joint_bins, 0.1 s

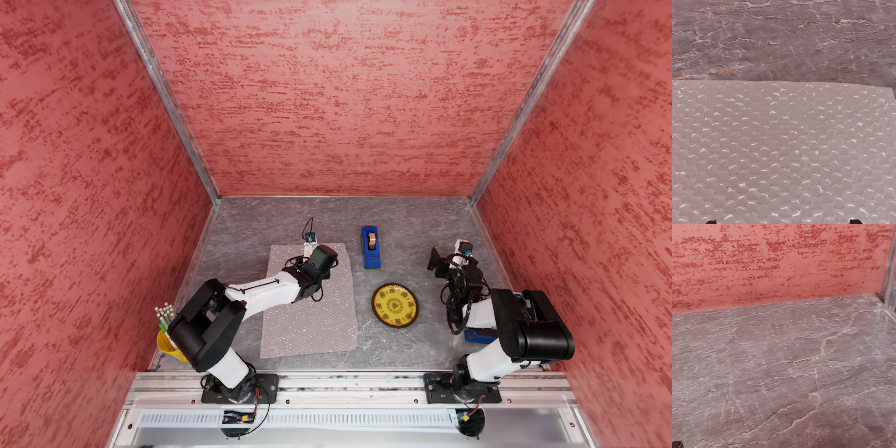R joints -3 90 15 65 2 5, 378 -333 124, 98 -10 -19, -11 -99 -4, 94. L joints -39 92 50 -7 -30 -34, 355 117 101, 75 3 -66, 7 -100 4, 58. Camera -117 54 887, 63 -1 -78, 0 -100 1

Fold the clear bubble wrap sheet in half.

128 128 128 128 128 128 255 122 137 140 117 129 120 134
